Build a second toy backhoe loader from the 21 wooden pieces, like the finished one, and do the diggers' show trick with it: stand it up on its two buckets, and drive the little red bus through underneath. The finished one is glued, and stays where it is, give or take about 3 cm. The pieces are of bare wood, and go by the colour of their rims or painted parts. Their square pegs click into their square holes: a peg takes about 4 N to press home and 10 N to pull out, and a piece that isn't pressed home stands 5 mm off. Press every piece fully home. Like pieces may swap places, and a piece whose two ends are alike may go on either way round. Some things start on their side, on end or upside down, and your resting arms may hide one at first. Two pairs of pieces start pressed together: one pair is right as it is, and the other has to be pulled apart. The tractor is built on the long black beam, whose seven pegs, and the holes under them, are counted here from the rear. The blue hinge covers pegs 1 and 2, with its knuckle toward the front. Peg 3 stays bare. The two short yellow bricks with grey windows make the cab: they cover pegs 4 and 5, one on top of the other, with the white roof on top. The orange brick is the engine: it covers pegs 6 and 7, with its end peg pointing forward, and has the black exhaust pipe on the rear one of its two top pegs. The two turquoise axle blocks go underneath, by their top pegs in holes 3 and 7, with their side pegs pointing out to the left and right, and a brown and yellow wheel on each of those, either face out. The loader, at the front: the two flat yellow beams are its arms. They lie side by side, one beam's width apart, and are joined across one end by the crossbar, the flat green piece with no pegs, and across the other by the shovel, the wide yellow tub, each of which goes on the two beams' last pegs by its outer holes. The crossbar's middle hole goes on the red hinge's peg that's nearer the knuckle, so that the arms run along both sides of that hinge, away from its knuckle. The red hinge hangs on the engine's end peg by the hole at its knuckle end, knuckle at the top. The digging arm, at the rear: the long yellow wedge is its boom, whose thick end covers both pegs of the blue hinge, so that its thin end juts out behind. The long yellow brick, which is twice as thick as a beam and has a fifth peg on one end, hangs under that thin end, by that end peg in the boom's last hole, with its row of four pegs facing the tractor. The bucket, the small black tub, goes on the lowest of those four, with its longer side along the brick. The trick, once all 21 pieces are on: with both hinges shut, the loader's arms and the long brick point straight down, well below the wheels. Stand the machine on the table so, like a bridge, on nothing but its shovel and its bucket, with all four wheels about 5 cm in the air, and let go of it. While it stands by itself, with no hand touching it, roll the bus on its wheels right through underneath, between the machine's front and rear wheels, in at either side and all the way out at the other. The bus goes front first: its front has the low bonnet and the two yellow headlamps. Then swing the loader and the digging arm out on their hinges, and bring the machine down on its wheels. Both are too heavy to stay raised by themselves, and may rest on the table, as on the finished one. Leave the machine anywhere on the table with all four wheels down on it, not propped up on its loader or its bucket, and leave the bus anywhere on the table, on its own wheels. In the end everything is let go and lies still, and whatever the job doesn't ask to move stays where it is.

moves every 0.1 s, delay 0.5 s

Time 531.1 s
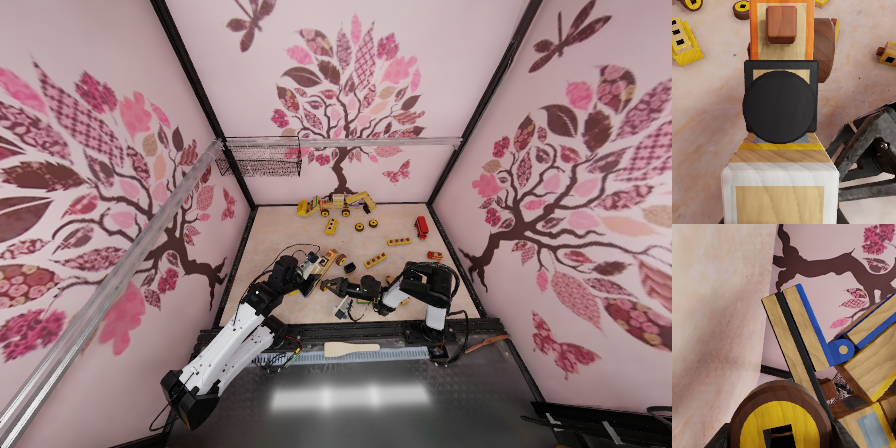C551 R487697323405512528483403483051 L480675329558561554569499427031

L503501498
L503501497
L503501497
L503501498
L503501498
L503501498
L503501497
R498497506501505501490 L510501489496506496490
R496494513502510502490 L517501481492511493490
R498490521503513503490 L524501471488516490490
R500487528503515503490 L531500461484521486490
R500485530503514504490 L533498455482523485490
R500483533503515504490 L535498450480525484490
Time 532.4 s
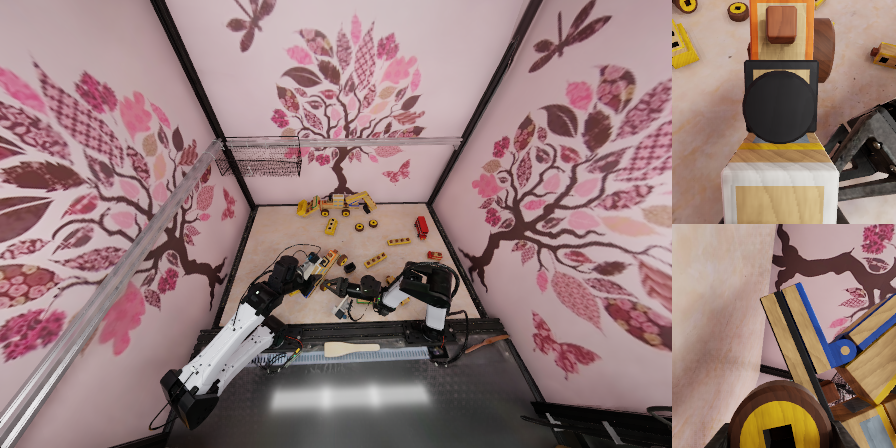C551 R487697323405512528483403483051 L481675329559560554568498427031

R500483532503514504490 L535498451481525484490
R500483532503514504490 L534497451481524484490
R497492513502506502490 L515500477491511493490
R495501495500498499490 L496502503500498502490
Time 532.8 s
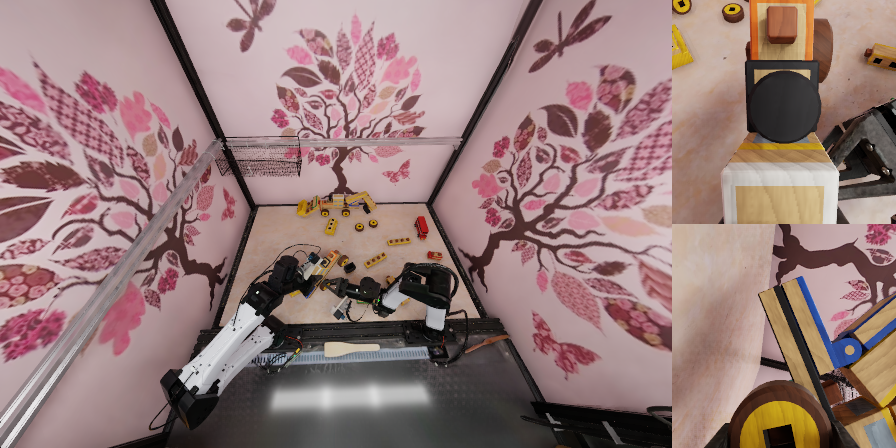C551 R487697324406511532482403483051 L481675328561560552567497426031

R495500496 L497502502
R496500497 L499502501
R496500499
R496500499
R496500499
R496500499
R496500499
R496500499
R497500499
R497500499
R498499499
R498499500
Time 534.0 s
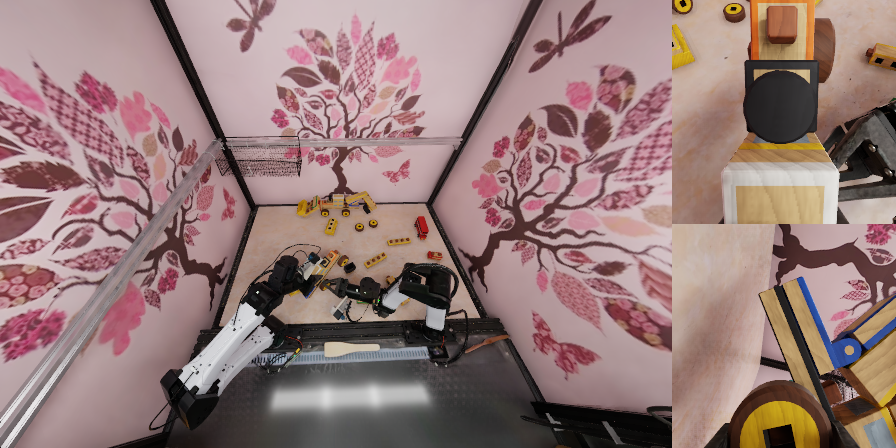C551 R486697324406511533482403482051 L481675329560560553567497426031

hold
hold
hold
hold
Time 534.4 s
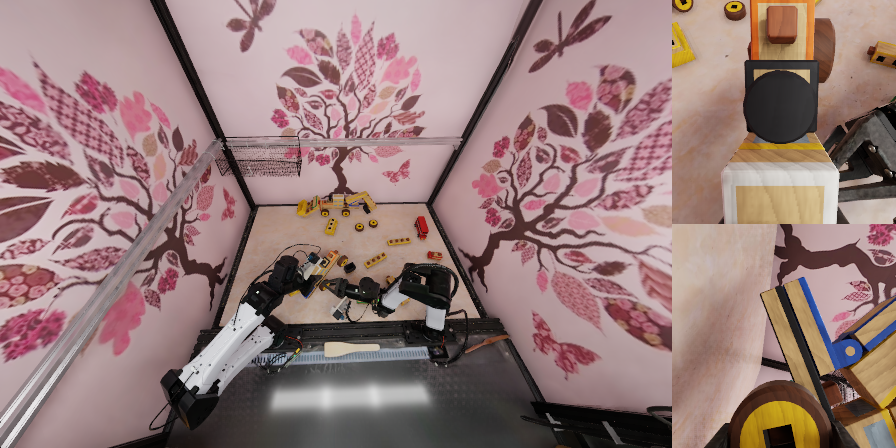C551 R486697323406512532481403483051 L481675329560561552567498426031

hold
R499499499500499501514
R499499500500500501512
R500499500500500501511
hold
R502502499
R502502499
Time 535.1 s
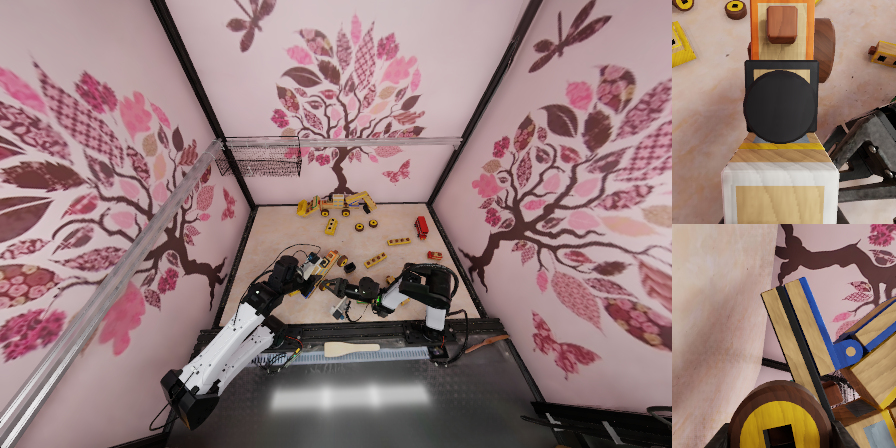C551 R486697323406512532481403482051 L481675329560561553568498426031

R502502499
R502502499
R502502499
R502502499
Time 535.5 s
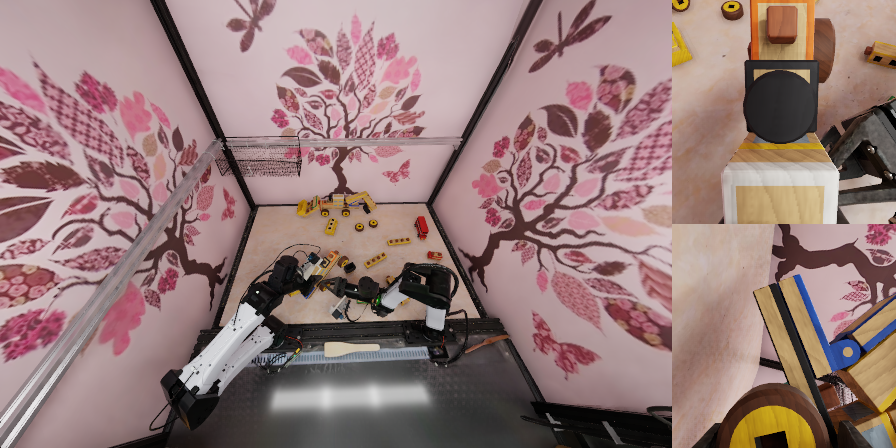C551 R485696324406511532482403482062 L481675328561561552567497426031

R509502498
R516501496
R526500492499501500500 L492498506501495501490
R532494489 L486496511501491501490
R526487502492505501500 L475494519501485501490
R517482518485509501500 L467492524501481500490
R501480539476514501500 L461491524501479500490
R493488553468518499500 L460492522500479500490
R489497561463521498500 L460493518499479501490
R494505561459523497500 L460494516499479501490
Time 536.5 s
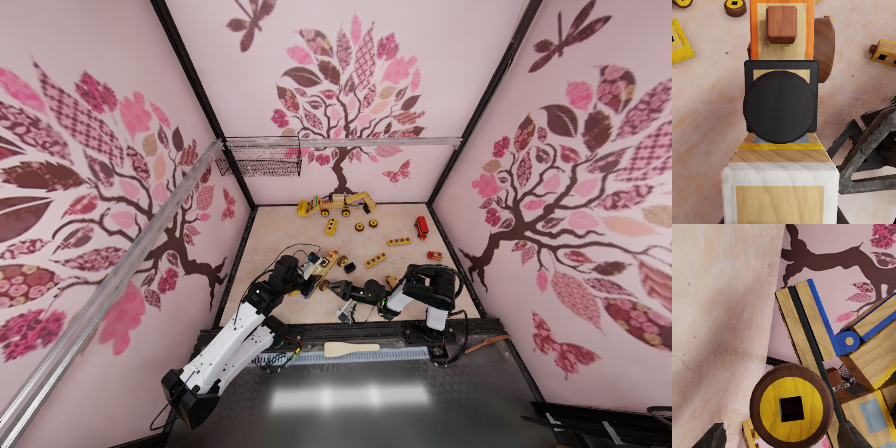C551 R493698320406515532479403484062 L479676330557561554570497429031

R501510561458525497500 L459494512499479500490
R506513561457526498500 L457495511498479500490
R512517560457528499500 L455495508498479500490
R516521559457529500500 L456494506498479500490
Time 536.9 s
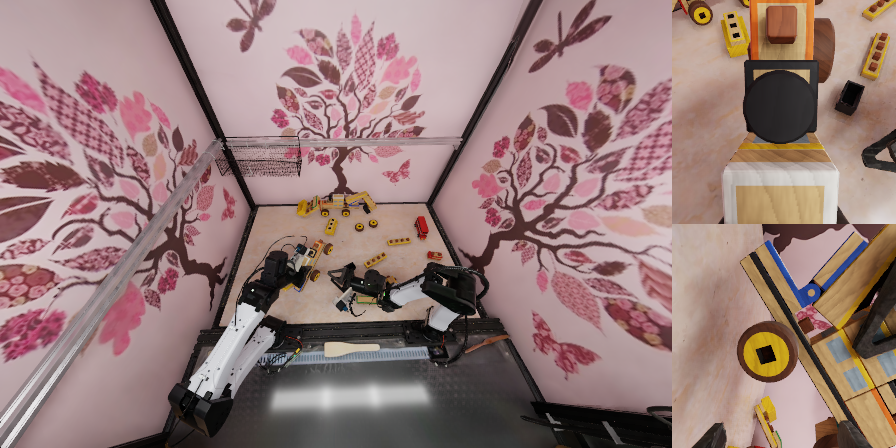C551 R489687334411518542484402509062 L467672338543559568585498447031

R522521556458531501500 L461502503498482500490
R526519554459533503500 L467511501498486500490
R532518552460535504500 L478518499498491500490
R536518549461536505500 L487524499498496500490
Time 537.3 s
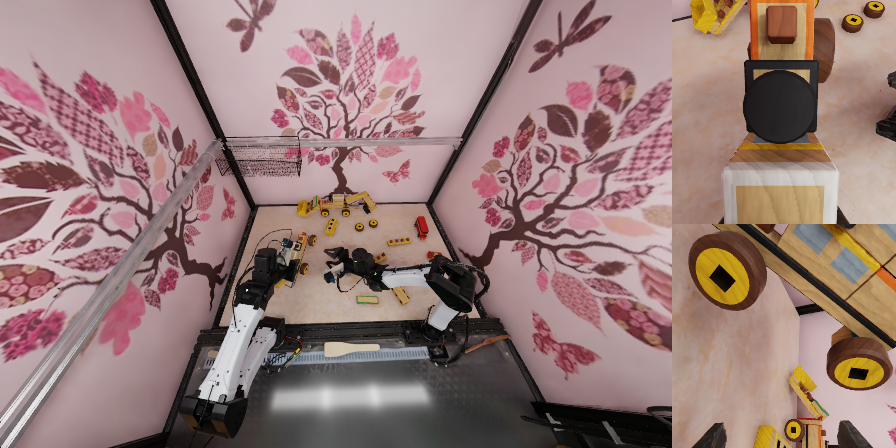C551 R486683353420531552492409541062 L456670342529559575594498465031

R541519546463537506500 L496521498
R545519542464538506500 L499512500
R550520537466540506500 L500504501
R553519534467541507500 L500503501
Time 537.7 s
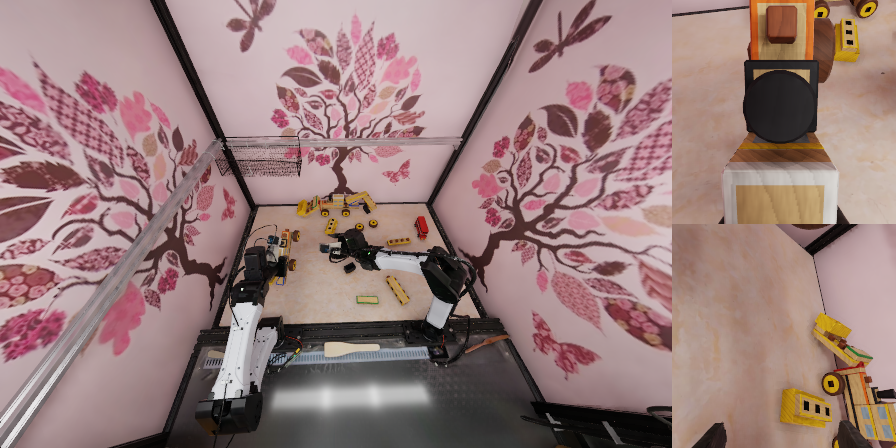C551 R489683376438550560516433573062 L443670344512560579599498486031

R557520528469542507500 L500504500
R560520524470543507500 L500505500
R563521519472544507500 L500505500
R564521515473544507500 L500505500
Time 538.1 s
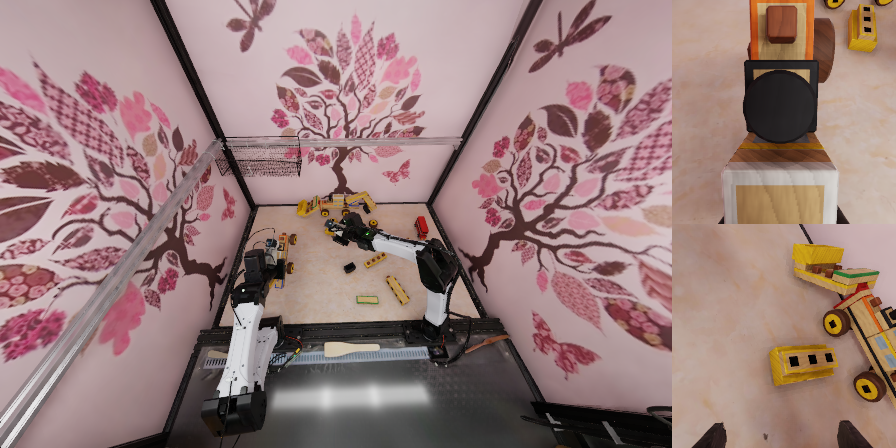C551 R498684395455565561549460578062 L442675343512561578599498487031

R562529509476541506500 L500505499
R558536506479538505500 L500506499
R542542501484527502500 L500506499
R527543500489517501500 L500506499
